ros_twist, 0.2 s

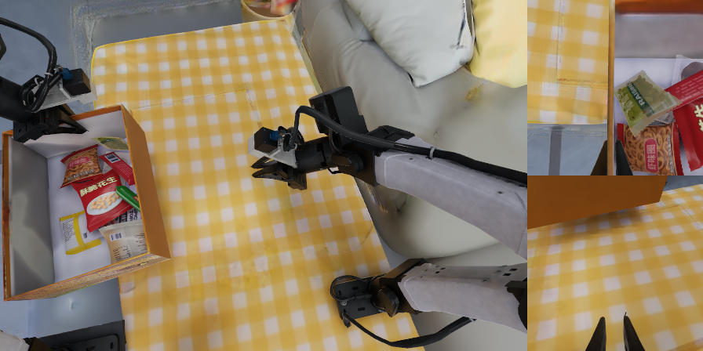R 278 -93 103, 13 80 -59, 99 -17 -1, 14. L 412 235 121, 2 -45 -89, -99 -13 4, 4. Camera 90 -17 612, 32 -15 -93, -19 -98 9

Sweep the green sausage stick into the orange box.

right_twist: {linear: {x: 0.000, y: 0.000, z: 0.000}, angular: {x: 0.00, y: 0.00, z: 0.00}}
right_gripper: {position: 0.013}
left_twist: {linear: {x: 0.019, y: -0.135, z: -0.003}, angular: {x: 0.01, y: -0.05, z: 0.02}}
left_gripper: {position: 0.000}
